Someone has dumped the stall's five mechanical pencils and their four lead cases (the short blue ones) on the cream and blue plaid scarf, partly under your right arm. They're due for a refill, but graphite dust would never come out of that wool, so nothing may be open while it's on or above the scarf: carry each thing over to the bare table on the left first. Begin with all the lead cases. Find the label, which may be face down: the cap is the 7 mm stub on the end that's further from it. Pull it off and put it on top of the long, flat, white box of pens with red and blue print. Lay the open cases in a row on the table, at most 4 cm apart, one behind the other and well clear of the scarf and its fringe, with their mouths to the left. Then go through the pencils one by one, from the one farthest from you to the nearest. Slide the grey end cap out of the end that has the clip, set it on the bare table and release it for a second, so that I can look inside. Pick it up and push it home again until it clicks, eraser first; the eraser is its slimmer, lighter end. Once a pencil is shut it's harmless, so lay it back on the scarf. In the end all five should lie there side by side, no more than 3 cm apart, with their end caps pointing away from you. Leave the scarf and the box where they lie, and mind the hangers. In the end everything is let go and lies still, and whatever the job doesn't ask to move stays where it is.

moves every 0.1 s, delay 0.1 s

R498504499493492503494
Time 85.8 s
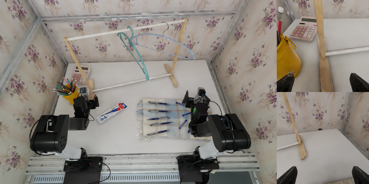C557 R581696378519513597598503481092 L416709382485541590599506513092

R496508498485484506494
R490511497473472508487
R481517497463460508490
R472531493451452504484
R465547483443446499489
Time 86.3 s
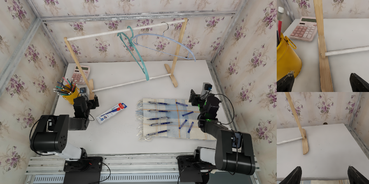C557 R585692381496535594600505502072 L416709382485541590599506513092

R461554473440444492484
R464552466441442486490
R470544461445441477485
R474536458450440470490
R476532455458441464485
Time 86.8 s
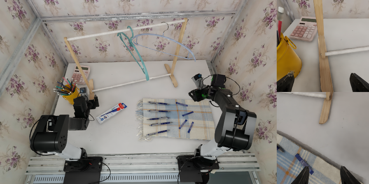C557 R577705383467584543583503556048 L416709382485541590599506513092

R484529452464444460490
R495523455473453463490
R503516466480460466494
R508508476487474477500
R508503484491485486500
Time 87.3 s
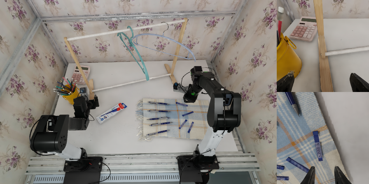C557 R571714373494600505539498592033 L416709382485541590599506513092

R507500489493493493500
R504499491494496496500
R501499492495497498500
R500500492495498499500
R499501493496498499500
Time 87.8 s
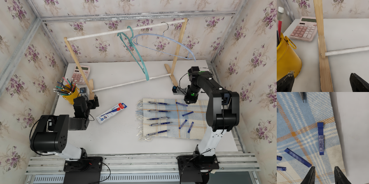C557 R573713372500600501534499594033 L416709382485541590599506513092

R499501495497499500500
R498500497
R498499499
hold
hold
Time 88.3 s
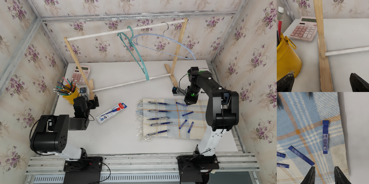C557 R573713370500600498533501594033 L416709382485541590599506513092

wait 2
R499503500
R499506500
R499508500
R499511499
R498514498
R498514497499499500500
R498514498
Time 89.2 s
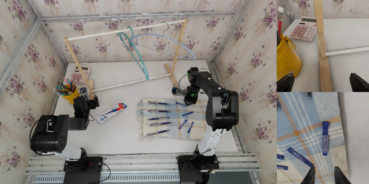C557 R573715370500600498533501595033 L416709382485541590599506513092

R499514499
R500514498
R500514498
R500514499
R500514499
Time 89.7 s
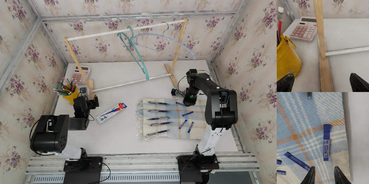C557 R573719370500600498532502595033 L416709382485541590599506513092

R500514499
R500514498
R500513498
R500514498
R500514498
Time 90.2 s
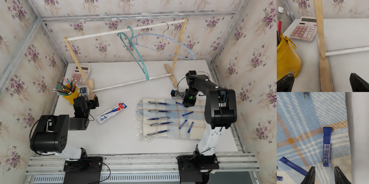C557 R573722370500600498532502595033 L416709382485541590599506513092

R500514498
R500513498
R500513499
R500513498
R500514498
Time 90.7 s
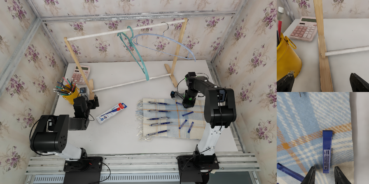C557 R573725371500600498532501595033 L416709382485541590599506513092

R500514497
R500515497
R500516497
R500500500
R500500500500500500500
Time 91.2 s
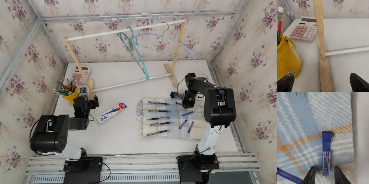C557 R573726371500600499532501595033 L416709382485541590599506513092

hold
hold
hold
R500501501501500500468
R500501501501500500468
